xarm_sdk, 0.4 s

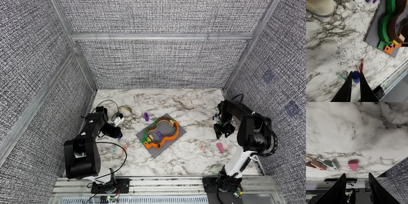R 258 -371 64, -33 -9 -94, 13 -99 5, 49. L 264 280 89, 10 -40 -91, -43 -84 32, 15. Camera -127 75 880, 64 -1 -77, -1 -100 0
right.set_servo_cartesian([257.8, -370.6, 63.8, 177.2, 19.5, 6.8])
right.set_gripper_position(455)
left.set_servo_cartesian([263.6, 280.4, 89.1, 160.6, -14.9, -21.8])
left.set_gripper_position(141)

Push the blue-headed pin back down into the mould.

right.set_servo_cartesian([242.2, -363.6, 61.4, 180.0, 22.8, 9.6])
right.set_gripper_position(465)
left.set_servo_cartesian([265.4, 229.9, 110.8, 157.9, -35.1, -32.4])
left.set_gripper_position(0)
